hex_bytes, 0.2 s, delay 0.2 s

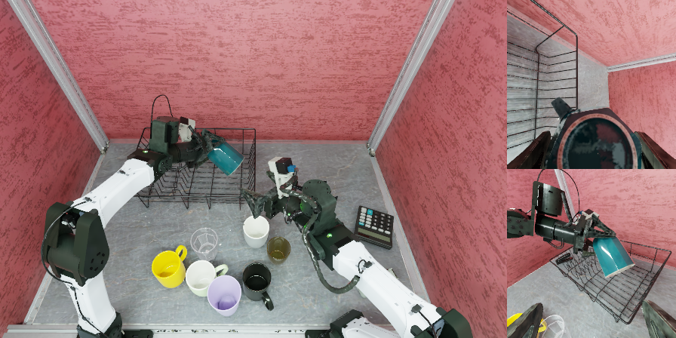R 15 585 428, -73 13 68, 69 18 70, 98. L -114 640 603, 70 44 56, 54 -84 -3, 78. Camera 879, 1 78 63, 100 -1 0

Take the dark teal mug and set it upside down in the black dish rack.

7BF80481B75F6E682D0078207DA8708627F08FEA21
